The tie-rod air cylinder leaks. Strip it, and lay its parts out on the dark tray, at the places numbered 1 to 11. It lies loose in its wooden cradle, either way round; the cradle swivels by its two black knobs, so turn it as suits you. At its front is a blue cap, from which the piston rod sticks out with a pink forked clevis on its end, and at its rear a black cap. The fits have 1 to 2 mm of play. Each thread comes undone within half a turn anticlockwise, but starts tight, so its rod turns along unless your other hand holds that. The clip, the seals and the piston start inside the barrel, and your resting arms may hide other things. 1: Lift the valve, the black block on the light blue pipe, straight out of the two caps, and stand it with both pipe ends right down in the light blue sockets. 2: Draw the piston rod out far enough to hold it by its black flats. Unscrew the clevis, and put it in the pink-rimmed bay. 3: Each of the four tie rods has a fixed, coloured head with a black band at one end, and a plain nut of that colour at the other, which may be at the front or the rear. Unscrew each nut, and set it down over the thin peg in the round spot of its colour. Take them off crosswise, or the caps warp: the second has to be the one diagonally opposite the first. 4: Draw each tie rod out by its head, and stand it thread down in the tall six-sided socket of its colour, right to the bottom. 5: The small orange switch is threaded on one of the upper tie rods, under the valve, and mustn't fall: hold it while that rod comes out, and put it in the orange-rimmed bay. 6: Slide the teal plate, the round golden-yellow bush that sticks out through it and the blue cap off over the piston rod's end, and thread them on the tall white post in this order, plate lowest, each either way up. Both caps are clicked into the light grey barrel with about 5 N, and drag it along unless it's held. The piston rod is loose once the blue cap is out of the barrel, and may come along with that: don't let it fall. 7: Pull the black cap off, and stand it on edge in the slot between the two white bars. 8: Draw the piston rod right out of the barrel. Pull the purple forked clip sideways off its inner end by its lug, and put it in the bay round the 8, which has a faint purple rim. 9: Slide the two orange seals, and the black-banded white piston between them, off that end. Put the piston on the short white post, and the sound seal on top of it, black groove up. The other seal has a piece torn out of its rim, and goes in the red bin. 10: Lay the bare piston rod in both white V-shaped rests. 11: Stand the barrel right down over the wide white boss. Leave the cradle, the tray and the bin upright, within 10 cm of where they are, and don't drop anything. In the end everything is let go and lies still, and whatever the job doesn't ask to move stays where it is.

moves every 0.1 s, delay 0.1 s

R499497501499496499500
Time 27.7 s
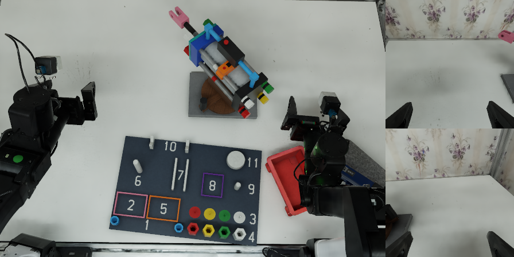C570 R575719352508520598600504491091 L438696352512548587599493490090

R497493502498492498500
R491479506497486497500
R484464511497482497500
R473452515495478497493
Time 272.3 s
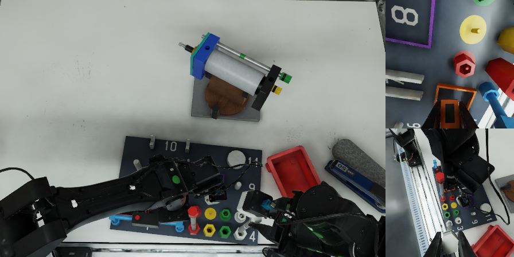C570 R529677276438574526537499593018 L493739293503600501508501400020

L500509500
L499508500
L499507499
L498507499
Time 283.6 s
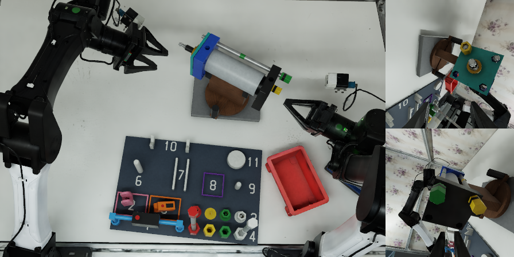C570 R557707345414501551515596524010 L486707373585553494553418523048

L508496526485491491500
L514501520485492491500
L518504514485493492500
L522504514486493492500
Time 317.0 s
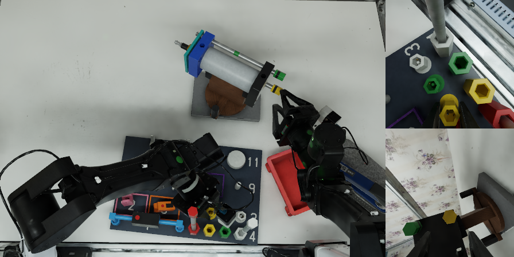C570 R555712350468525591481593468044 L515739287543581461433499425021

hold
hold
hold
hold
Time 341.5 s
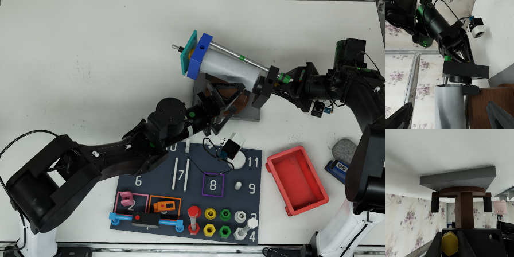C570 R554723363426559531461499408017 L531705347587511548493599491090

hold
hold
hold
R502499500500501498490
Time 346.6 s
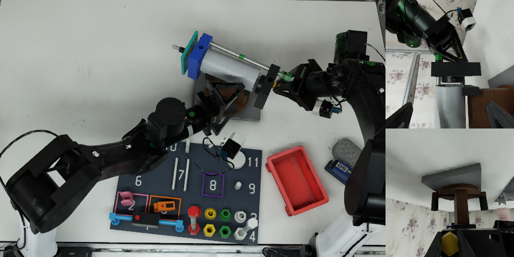C570 R555717360436571529457499410017 L531705347587510548495599487090

R499498501 L493498505478498485500
R499499501 L492498504476499484500
L492498501475499484500
R499499501 L492497499474500484500
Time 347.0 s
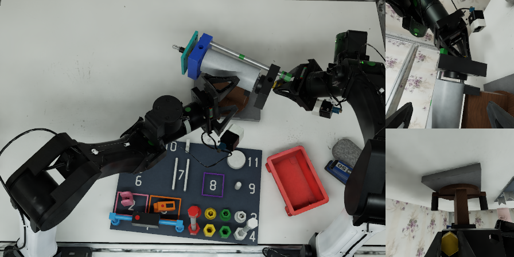C570 R555717360436571529457498410017 L529704349587508549508595469090

L491497497473500484500
L490496495473500484500
L488494493473500484500
L488489492474500484500
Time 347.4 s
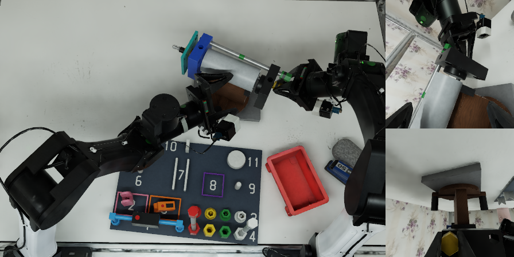C570 R555717360436571529457498410017 L527706350587509549521582447090

L487484491474500483500
L487483490474500483500
L486485490473500484500
L486489490473501485500
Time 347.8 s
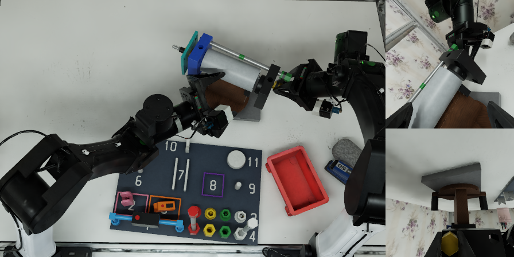C570 R555717360436571529457498410017 L525703349587508548533563429090

L485490490473501485500
L484492490472501486500
L484493489472502486500
L484492489472502486500
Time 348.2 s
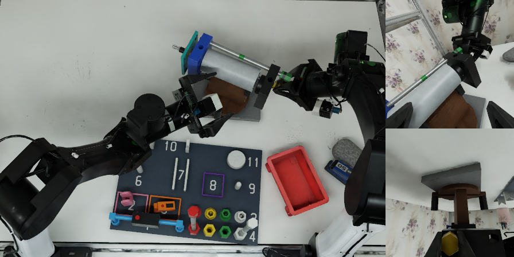C570 R555717360436571529457498410017 L521701348588509547540539417090

L483493490472502487500
L483494490472503487500
L482495491472503487500
L482497492471503487500
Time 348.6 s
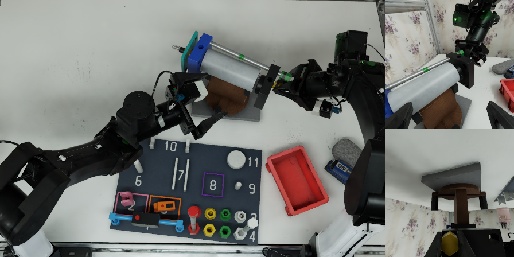C570 R555717360436571529457498410017 L516699347589509545544511411090

L481498492471503487500
L481498493472504487500
L480498494472504488500
L480498496472505488500
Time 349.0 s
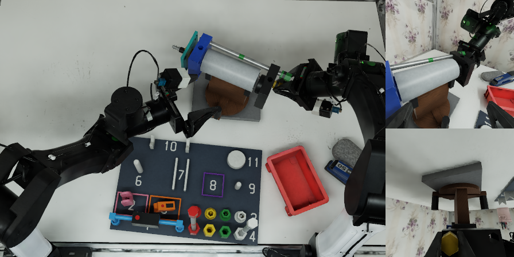C570 R555717361436571529457499410017 L511699348590510542543482412090

L480498497472505487500
L480499497472505487500
L480501499472505487500
L481503500473506488500
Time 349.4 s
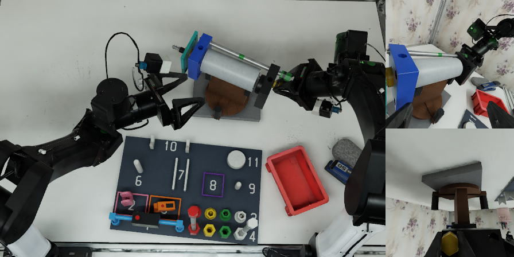C570 R555717361436571529457499410017 L505699351592510539539458418090

L481506504473506488500
L482508507473506488500
L484508511473506487500
L485504513474506487500
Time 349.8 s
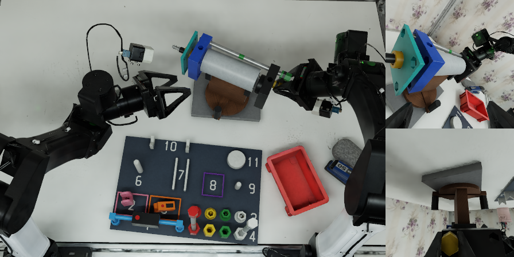C570 R555717361436571529457499410017 L498702355593510535531431435090

L486501514475506487500
L486501515475506487500
L488503517475505487500
L489505518474505487500
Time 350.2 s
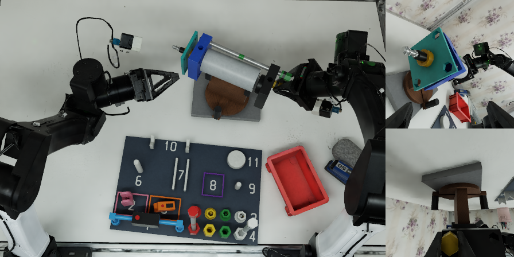C570 R555717361436571529457499410017 L493704362595507531521413455090

L492505518474505487500
L494503516476505488500
L497500510482504491500
L500499508484504492500
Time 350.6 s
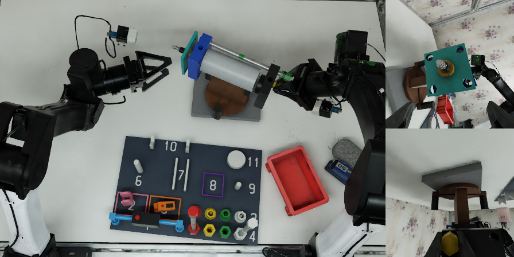C570 R555717361436571529457499410017 L491708369596504528511403478090

L501499507485504493500
L501500508486503494500
L500502507487502495500
L501502506488502495500
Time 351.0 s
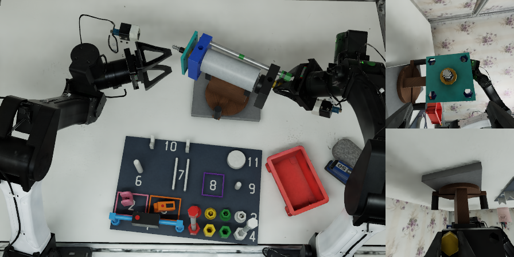C570 R555717361436571529457499410017 L492708372597502525504400492090

L502502505489502495500
L504501505489501496500
L504500503491501497500
L503499501495501498500
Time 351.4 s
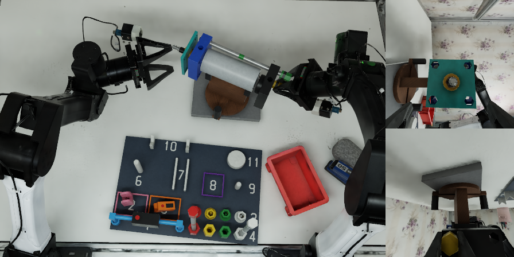C570 R555717361436571529457499410017 L492708375597501525500400503090

L501501501497501499500
L500503500
L500502500
hold
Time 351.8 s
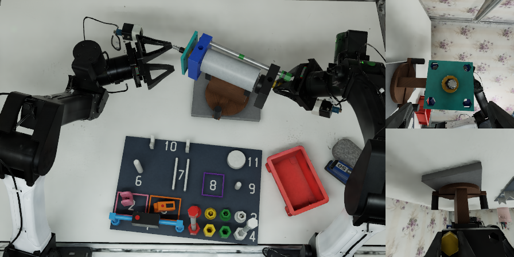C570 R555717361436571529457499410017 L492708375597500525499400506090

hold
hold
L500502499
hold
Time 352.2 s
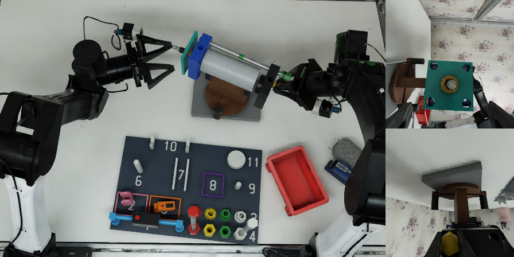C570 R555717361436571529457499410017 L492708375597500525499400506090

hold
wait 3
L507500501502500500500
L513499502504500499500
L517499504506500499500
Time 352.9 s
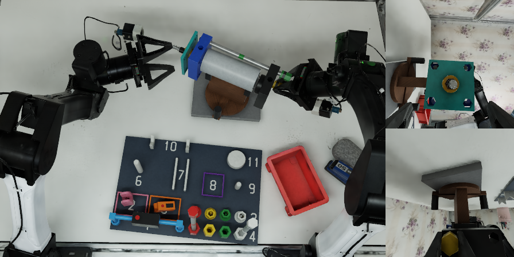C570 R555717361436571529457499410017 L493708375597500524499400506090

L519498504507499499500
L513497504506498499500
L506495504506497499500
L500496504505497500500
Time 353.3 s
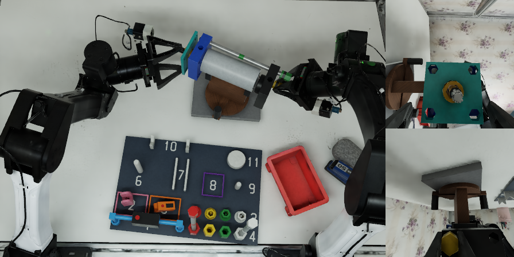C570 R555717361436571529457499410017 L498709375598499522498400503090

L499497504504497500500
L499497503503498500500
L499497503503498500500
L500497502503498500500
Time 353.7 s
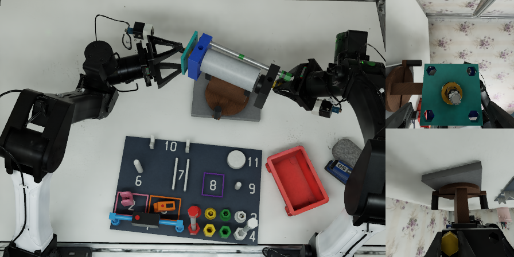C570 R555717361436571529457499410017 L499708375597498523498400502090

L500498502
hold
hold
hold
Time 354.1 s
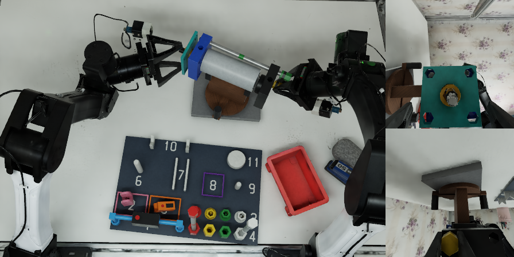C570 R555717361436571529457499410017 L498708376597498524498400499090

L502500499
L503501500
L504501500
L504502500
L504503501
L504505501
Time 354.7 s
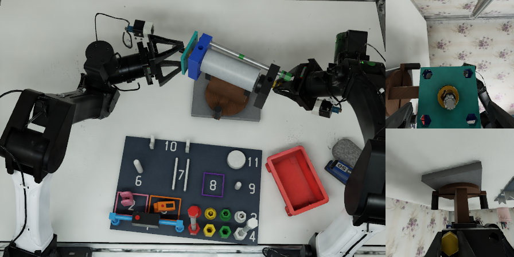C570 R555717361436571529457499410017 L499707376597497524498400498090

L504504502
L504503501
L504502501
L504502501
